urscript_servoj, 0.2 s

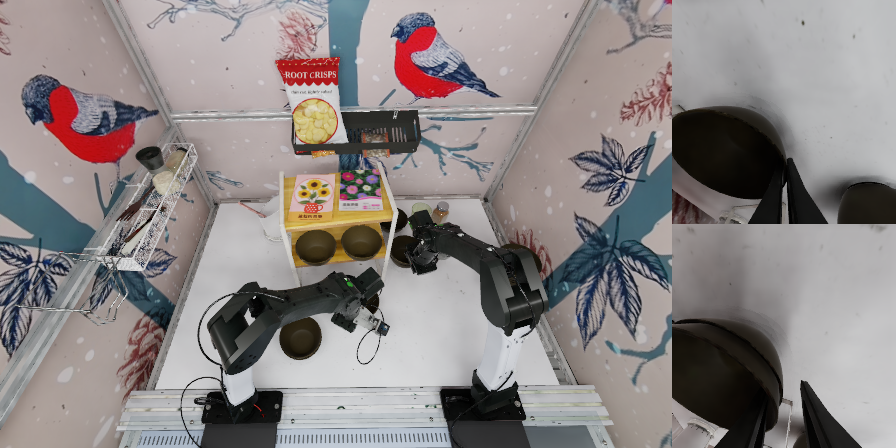R joints 16 111 78 -43 0 90, 394 -196 55, 22 6 -97, -94 -26 -23, 30. L joints -55 104 69 -44 -5 66, 224 17 53, 18 -10 -98, -85 49 -20, 4. Camera -119 51 897, 64 1 -77, -1 -100 -2
servoj([0.2772, 1.9459, 1.3565, -0.7520, -0.0014, 1.5698]) # right
rq_move(173) # right
servoj([-0.9517, 1.8211, 1.2004, -0.7609, -0.0856, 1.1580]) # left
rq_move(244) # left

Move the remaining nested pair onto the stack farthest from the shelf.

servoj([0.2753, 1.9491, 1.3534, -0.7277, 0.0033, 1.5758]) # right
rq_move(196) # right
servoj([-0.9469, 1.7942, 1.2302, -0.8427, -0.0856, 1.1782]) # left
rq_move(255) # left
